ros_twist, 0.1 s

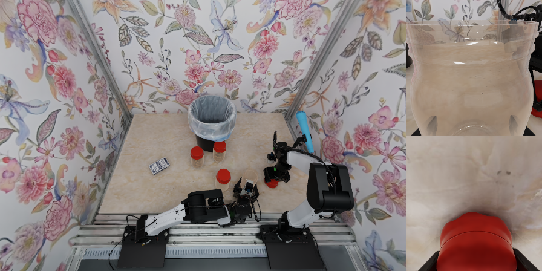R 243 -318 27, -1 0 -100, 5 -100 0, 66. L 224 -180 43, 93 -38 -1, -38 -93 -1, 72. Camera -141 49 872, 63 0 -77, -1 -100 0

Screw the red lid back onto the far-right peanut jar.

right_twist: {linear: {x: -0.006, y: 0.001, z: 0.192}, angular: {x: 0.00, y: 0.00, z: 0.00}}
right_gripper: {position: 0.048}
left_twist: {linear: {x: 0.000, y: 0.000, z: 0.000}, angular: {x: 0.00, y: 0.00, z: 0.00}}
left_gripper: {position: 0.052}
